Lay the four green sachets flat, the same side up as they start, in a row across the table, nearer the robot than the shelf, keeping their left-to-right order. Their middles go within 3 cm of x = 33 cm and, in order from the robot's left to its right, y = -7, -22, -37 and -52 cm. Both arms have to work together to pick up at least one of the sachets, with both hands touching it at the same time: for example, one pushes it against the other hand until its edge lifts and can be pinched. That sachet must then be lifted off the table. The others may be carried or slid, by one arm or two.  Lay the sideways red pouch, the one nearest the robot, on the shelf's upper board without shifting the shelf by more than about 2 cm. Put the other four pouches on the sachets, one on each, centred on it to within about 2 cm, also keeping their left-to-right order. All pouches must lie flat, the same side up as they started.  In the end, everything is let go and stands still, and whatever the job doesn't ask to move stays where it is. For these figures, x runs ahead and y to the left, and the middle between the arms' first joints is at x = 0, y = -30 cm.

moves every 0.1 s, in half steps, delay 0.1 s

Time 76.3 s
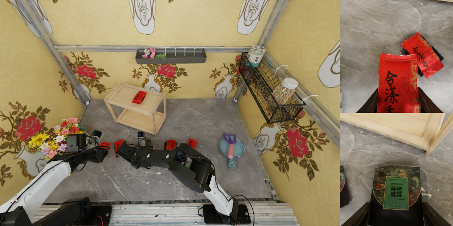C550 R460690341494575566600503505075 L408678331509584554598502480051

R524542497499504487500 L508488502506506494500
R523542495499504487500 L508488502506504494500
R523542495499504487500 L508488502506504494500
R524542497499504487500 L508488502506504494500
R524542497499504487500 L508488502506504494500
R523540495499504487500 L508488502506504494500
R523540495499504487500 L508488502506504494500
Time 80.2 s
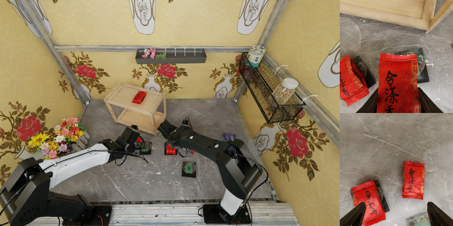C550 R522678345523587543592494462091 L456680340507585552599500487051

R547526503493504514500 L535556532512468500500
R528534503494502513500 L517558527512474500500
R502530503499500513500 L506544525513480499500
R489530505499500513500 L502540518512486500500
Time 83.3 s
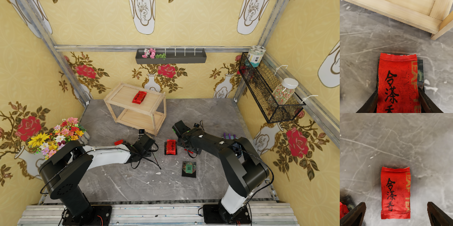C550 R530688345520591537590498456091 L461694344498582557600500502051

hold
R499504503501500502495 L500500500498500501540
R500512507501500502495 L500500500498500501540
R500524507501500502491 L500498500498500501524
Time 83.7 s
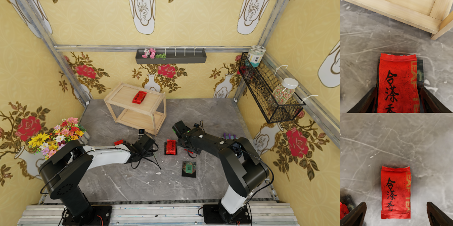C550 R529688345520591537590498456086 L461694344498582557600500502090

R499538506500498500491 L500496500
R499548503499500498491
R499548503499500498491
R499538506502500499491
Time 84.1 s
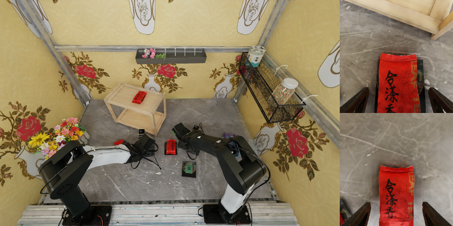C550 R529693345520591537590498456074 L461694344498582557600501502090

R497528507503498501491
R497520507503498501491 L503496501
R499516506502500499491 L504494502
R499514506500500500491 L505476504
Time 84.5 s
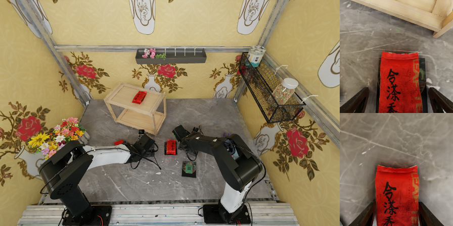C550 R529697346519590538590500456059 L460695343497583556600502502090

R501516502499500498491 L506460506
R502514499498498497491 L512422504505502497500
R503514498496498498491 L517386501507504496500
R502488496496498498491 L556374476511508495500
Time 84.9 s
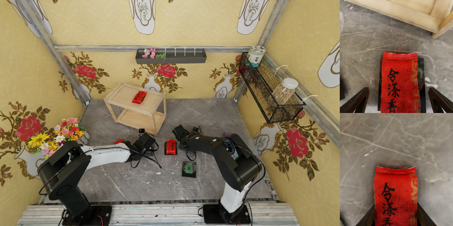C550 R529697346519590539590500456049 L461689343497583556600502502090

R502462496496500498495 L590382454509508496500
R507424496496492498495 L615430427507508500500
R508388497499484498495 L618466417504504502500
R544376491503468501506 L612498419504500507500
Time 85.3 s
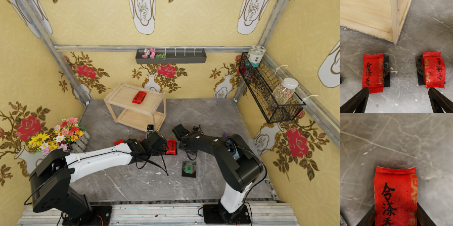C550 R529691345519591537591499458049 L482672334507579562600498492090

R582384476502456499500 L611512422504498507500
R615430457497448495500 L615508427508496505500
R623470447493442493500 L618500429510496501500
R601502450490442492500 L611504436510496501500
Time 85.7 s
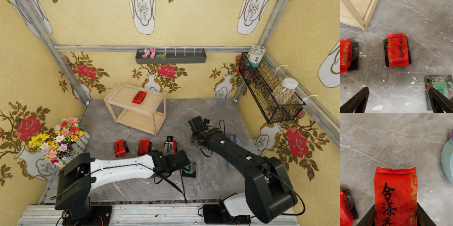C550 R544676343512589544595502470049 L501675322507578562599500488090

R579508461492442495500 L602514440508496502500
R553504475496446498500 L577536453508496505500
R540498484500450500500 L559552462508498505500
R525494491503458501500 L526566481508498505500
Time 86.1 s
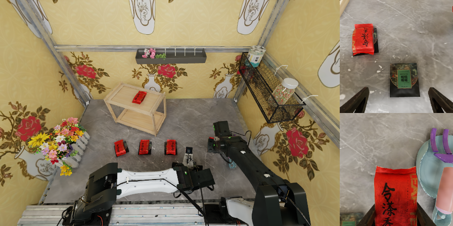C550 R560678336506592540599499488049 L521678311511575565599498486090

R519494493506466501500 L510568494508498505500
R507492496506474501500 L503558505506498501500
R500492500506480501500 L500554507
R493490504506486501500 L495542508
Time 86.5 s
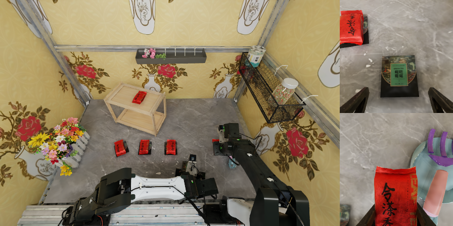C550 R565678334501592540600499501049 L524687308509574566599501485090

R493490504506490501500 L494530506
R493490504506492501500 L494518506
R496490505504494502500 L494514506
R496490505504496502500 L492514505
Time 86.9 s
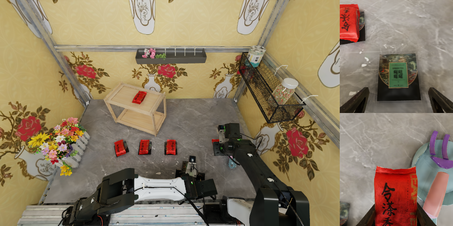C550 R565678334500592540600499504049 L524690308510574567599500485090

R496490505504496502500 L492514505
R496490505504496502500 L489514505
R496490505504496502500 L489514505
R496490505504496502500 L489514505
R496490505504496502500 L489514505
R496492505504498502500 L489516505
R496492505 L489516505
R496490505 L489514505
R496490505504498502500 L489516505
R496490505 L489516505
R496490505504498502500 L489516505
R496490505504498502500 L489514505
R496492505 L489514505
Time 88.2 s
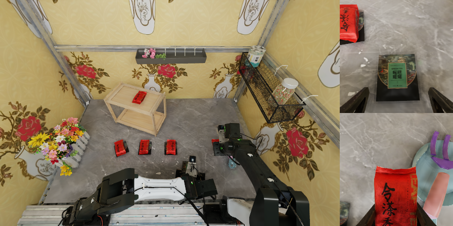C550 R564678334499592540600499505049 L524690308510574567599499485090

R498492504 L491514504
R499492503 L491512504
R500494504 L491512504
R500494504 L491512501
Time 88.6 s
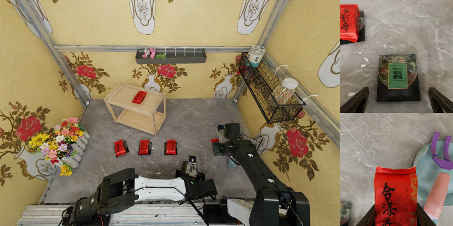C550 R564678335498591541600500506049 L524690308510574567599500486090

R500494504 L491512501
R500494504 L492510503
R500494504 L491510504
R500496504 L492510503
R500494504 L492510503
R500494504 L493514504
R500494504 L497516507
R500496504 L497522507
R500496504 L498526504
R500496504 L499524506
R500494504 L498522504
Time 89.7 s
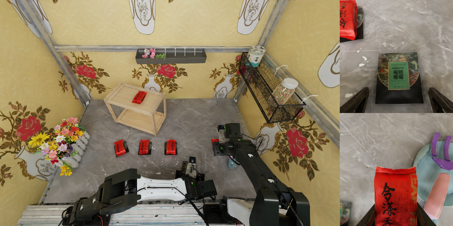C550 R564678335498591541600500506049 L524693308509574567599500486090

R500494504 L496518505
R500494504 L493518504
R499496503 L493514504
R502496503 L492514503
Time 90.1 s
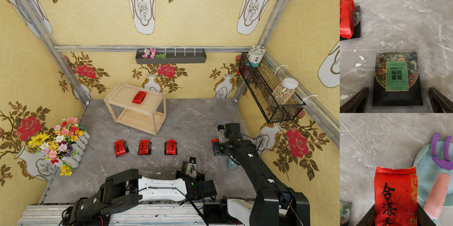C550 R564678335498591541600500506049 L525694309510574567599500486090

R501496502 L492512503
R501496502 L492512503
R499496503 L492512503
R499496503 L492512503
R499496503 L492512503
R499496503 L492510503
R499496503 L495506503
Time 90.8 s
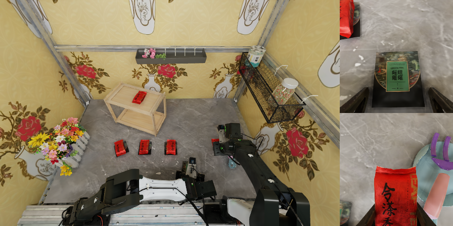C550 R564678335498591541600500506049 L524695309509574567599500486090

L497502502
hold
hold
hold
L499498503
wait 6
L501502502500500500495
L501506502500500500495
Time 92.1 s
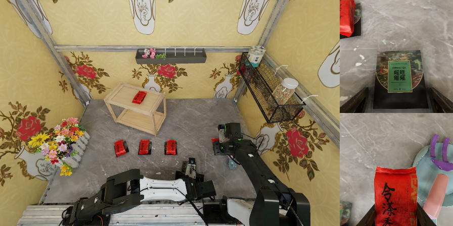C550 R564677335498591542600500506049 L524696309509573567599501486089

L503508501500500500495
L502512499500500500495
L500514500500500500495
L500514500500500500495
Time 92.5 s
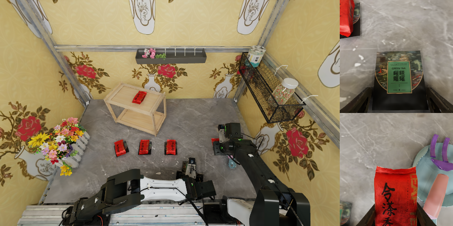C550 R564677335498591542600500506049 L524696309509573567599501486082

L499514498501500502495
L499516498499500503495
L499516498498500501495
L500516496497502502495
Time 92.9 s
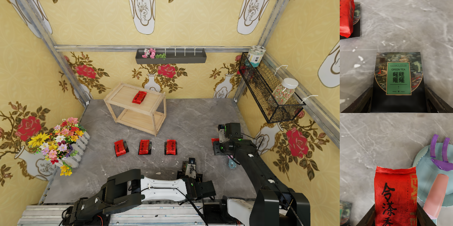C550 R564677335498591542600500506049 L524697310509572569599500486075

L498516494497502502495
L498516494497502502495
L498516494497502502508
L498516494
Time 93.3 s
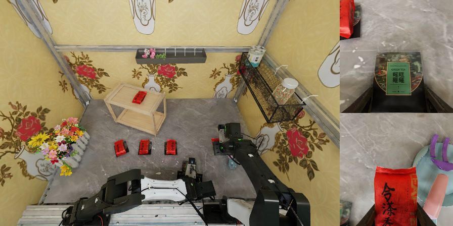C550 R564677335498591542600500506049 L524697310509572569599500486075

L498516494
L497516492
L497516492
L497516492
L497516492495500503500
L497516492495500503500
L497516492494500502500
L500514493
L500514493
L498514494
L498514494
L497514492
L497514492495502503500
L497516492495502503500
L497516492495500503500
L497516492495500503500
L497516492494500502500
L500514493
L500514493
L500514493
L500514493
L500514493
L500514493
R514492489500506500500 L500488493494502502506
R526484478500514500500 L500460493
R552468455500526500500 L501418494
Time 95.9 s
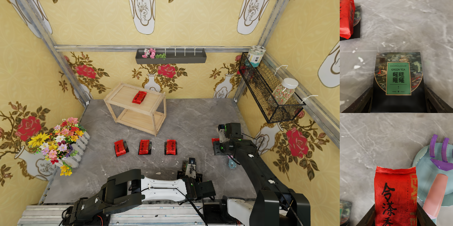C550 R566676334499590543600500503049 L524696310509572569599501486075

R569458437498536501500 L501376494
R577456427496542500500 L517336527498502497500
R573460425494542502500 L529308557499504491500
R560472431491538504500 L542344603501506490500
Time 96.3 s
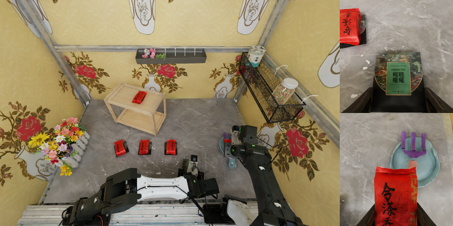C550 R577668328507589546599499486049 L526687311507573567599504486075

R551480434489534505500 L541396635500506496500
R538486447489526505500 L539474634499510503500
R529488456491520504500 L541544619496512509500
R516496469492512503500 L529592572494514513500
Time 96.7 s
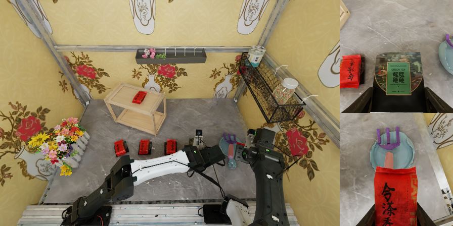C550 R587662319516589542594499466049 L533673337510572569599499488075

R508500479495506503500 L532592539495516508500
R501504487 L529566512499514498500
R500504493 L533546503504510491500
R497504495 L529534501504508488500
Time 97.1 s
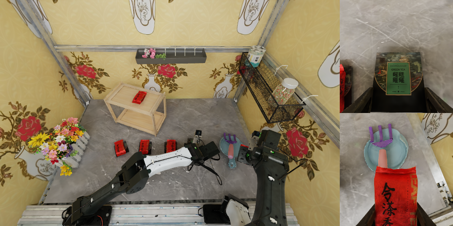C550 R588662316517590540593499463049 L533689342506575566599506484075

R496502498 L528530499504506488500
R496502498 L528516499502506489500
L527502497504504491500
L525492498504504491500
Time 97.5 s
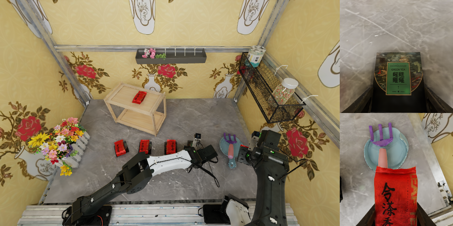C550 R588662316516590540593500463049 L534696342508574566598505483075

L521490496502504492500
L517490496501504494500
L516490495501504494500
L515490493
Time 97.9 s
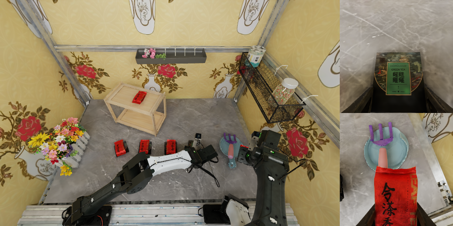C550 R588662316516590540593500463049 L535696342510574567598503482075

L515490493
L516490495
L515490493
L515490493
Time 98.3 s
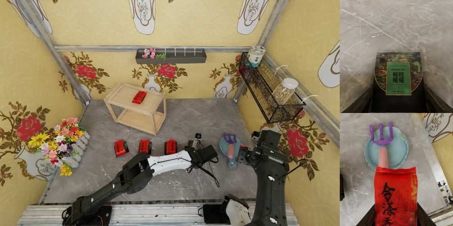C550 R588662316516591540593500464049 L535696342510574567598503482075

L515490493
L515490493
L515488493
L512490497
L509490496
L508490497
L508490497
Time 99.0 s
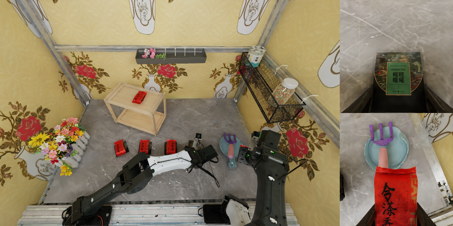C550 R588662316516591540593500464049 L535696342511574567598502482075

L508490497
L508490497
L508488497
L508490497
L508490497
L508490497
L508490497
L508490497
L508490497
L508488497501500497516
L508488497501500497516
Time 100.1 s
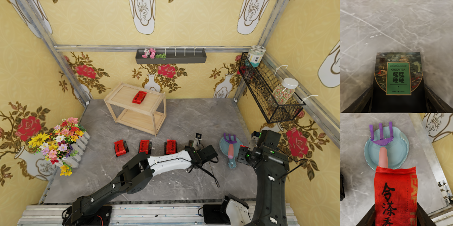C550 R588662316516591539593500464049 L535696342511574567598502482080

L508486497501502497511
L508486497
L505470490
L505454482
R490504506 L500416467499502498500
R478506514500498500500 L495380451496502498500
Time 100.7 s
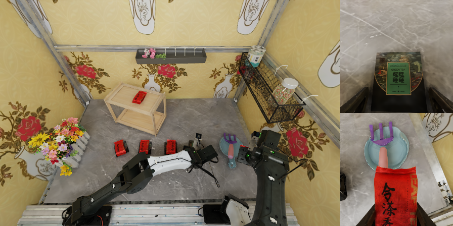C550 R588662316515591539593500464049 L535696342511574567598503481090

R457514525500496500500 L471340440493502497500
R442520535 L450308440495500492500
R424530549499500498500 L402332458494498490500
R414540555499504498500 L362380474493498493500
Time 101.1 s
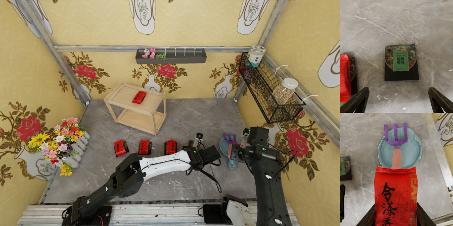C550 R578663321511591541596501472049 L531681333510576564597505478090

R404548561501506497500 L347444491490498495500
R401546568502508496500 L356480512491498494500
R400544574505510497500 L383488521494500490500
R400540578507510496500 L404484517497504488500
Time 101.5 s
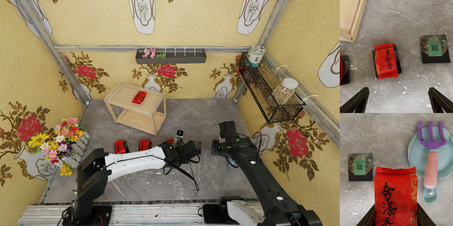C550 R556672330507593536598500482049 L500676331505582557598508481090

R408536583514510496500 L430472514499506484500
R412536582518510498500 L442468513502506485500
R434550568516508499500 L458468513502504485500
R450558556513508499500 L466472510501504487500
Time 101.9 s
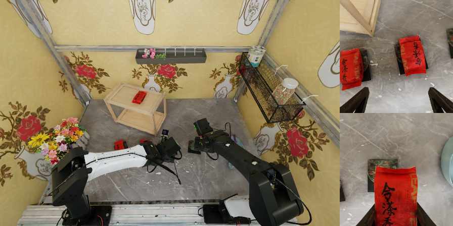C550 R542679339507593536599499484049 L488677331507583555598506480090

R475560542513506499500 L482472509502504489500
R489562528512506497500 L490470506504504491500
R501554516512506497500 L502468506505502490500
R507552507509506496500 L503468505505502490500
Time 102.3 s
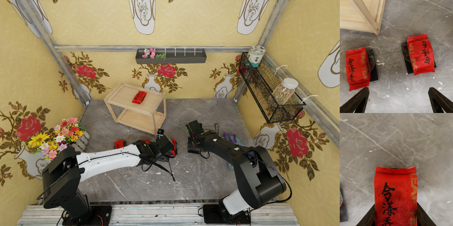C550 R536689344506592538599500484049 L484677332508584554597505478090

R506536506507506496500 L503468505505500490500
R508524505507506496500 L502468506505500490500
R509514504506506494500 L502468506506498491500
R511512498504506495500 L502468506506498491500
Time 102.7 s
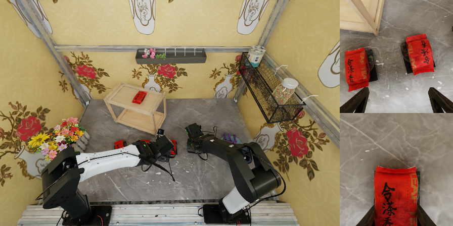C550 R535693346505591541599501484049 L484677332509584554597504477090

R513512494501506494500 L502468506506498491500
R512514492500506493500 L502468506506498491500
R513514491500504493500 L502468506506498491500
R513514491500504493500 L502468506505498492500
R513514491500504493500 L500468507505498492500
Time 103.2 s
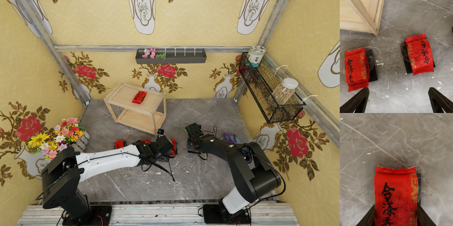C550 R535693346505591541599502484049 L484677332509584554597504477090

R512514490500504493500 L500470504505498492500
R512514490500504493500 L500476504503498493500
R511512491498504494500 L499476506503498493500
R508508495500504496500 L499478506503498493500
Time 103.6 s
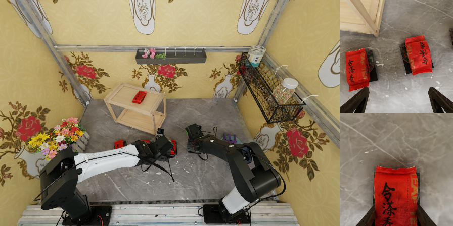C550 R536694346506591541599501484049 L484676332510583554597503477090

R508508495500504496500 L500478504503498493500
R508508495500504496500 L500478504503498493500
R507508496 L500478504503500493500
R507508496 L500478504503500493500
R507508496 L500478504503498493500
R507506496 L500480504503498493500
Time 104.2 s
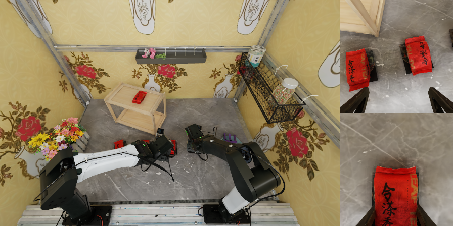C550 R536694346507591541599500483049 L484676332510583554597503477090

R505506497 L500480504503498493500
R505506497 L500480504503498493500
R505506497 L500480504503498493500
R505504497 L500480504503498493500
R505504497 L500482504
R504504495 L501488502
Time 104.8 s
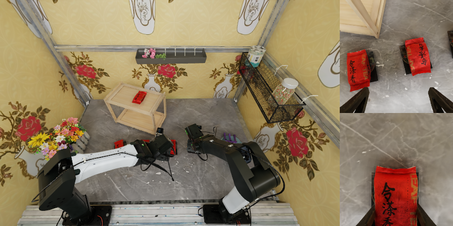C550 R536694346507591541598500483049 L484674333511583555597502478090

R504506495
R504504495
R504504495
R502504496502502499531
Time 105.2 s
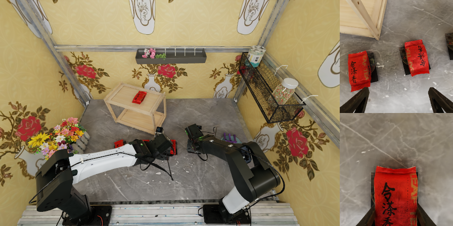C550 R537694346508591541598500483049 L484673333512582556598501478090

R502504496501502497531
R502502496501502497518 L500500500
R503498498 L500498500
R503482498 L489502486497500502500
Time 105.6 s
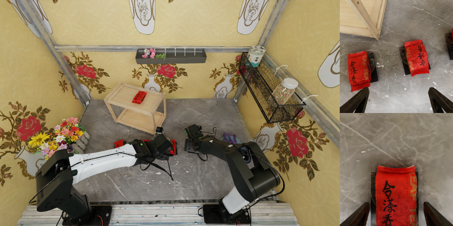C550 R536694345508591541598499482080 L484673333512582556598501478090

R503466498 L477506472492498503500
R505428490497494499500 L454512444483498504500
R506392484496486500500 L438516418477496505500
R518386439494476502500 L424520399469496508500
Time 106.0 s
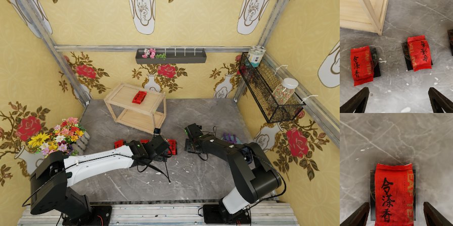C550 R537688345508591540599498484080 L479673328511585552598499480090

R527408390486466500500 L420522390468494509500
R539458346477464498500 L423524390466496510500
R544496332471462495500 L426528395467496512500
R541520341469464496500 L433526410470496512500
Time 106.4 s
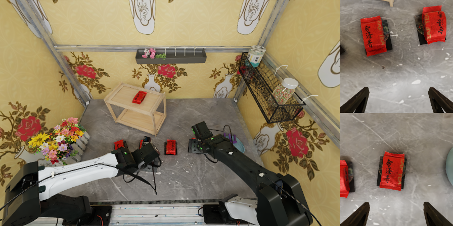C550 R540675333502591542600500496080 L469674315510590542598498482090

R535520359472466497500 L441524419473496510500
R527516383477470498500 L451520434478496510500
R521514396480474499500 L459518443480498510500
R516514414481478500500 L469514458485498510500
